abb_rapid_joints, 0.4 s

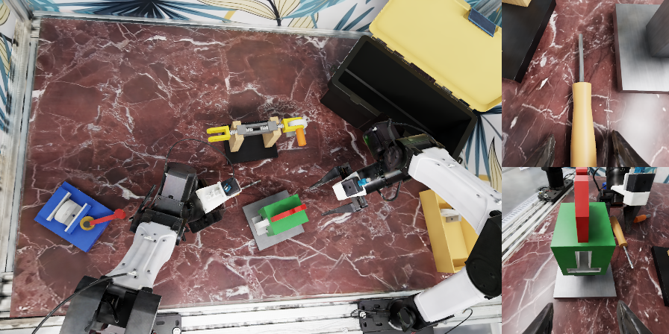R joints 12 110 70 -63 -60 -107, 264 -102 100, -30 83 -47, 94 34 0, 59. L joints -18 92 33 0 30 40, 277 126 14, 25 -61 -75, -92 -39 1, 55. Camera 153 197 857, 23 -18 -96, -4 -98 17
T_ROB_R: MoveAbsJ [11.6,110.1,69.9,-63.2,-60.3,-106.9], vmax, fine, tool0;
T_ROB_R: g_MoveTo 59.3;
T_ROB_L: MoveAbsJ [-17.8,92.3,33.4,-0.3,29.8,40.2], vmax, fine, tool0;
T_ROB_L: g_MoveTo 55.0;

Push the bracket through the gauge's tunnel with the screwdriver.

T_ROB_R: g_MoveTo 60.3;
T_ROB_L: MoveAbsJ [-17.8,92.6,33.8,-0.8,29.5,40.0], vmax, fine, tool0;
T_ROB_L: g_MoveTo 54.6;
